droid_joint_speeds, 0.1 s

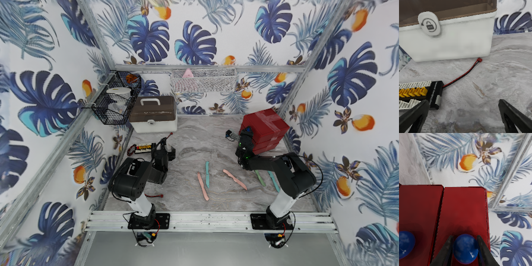R joints 26 100 43 56 49 -91, 448 -234 190, 92 -40 -2, 4 4 100, 28. L joints -12 96 21 56 -20 1, 391 279 78, 94 16 -31, 11 -98 -15, 93. Camera -127 56 862, 63 0 -77, 0 -100 0

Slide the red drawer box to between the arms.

[0.00, -0.01, 0.02, -0.04, 0.00, 0.01, 1.00, 0.00, 0.00, 0.00, 0.00, 0.00, 0.00, 0.00]
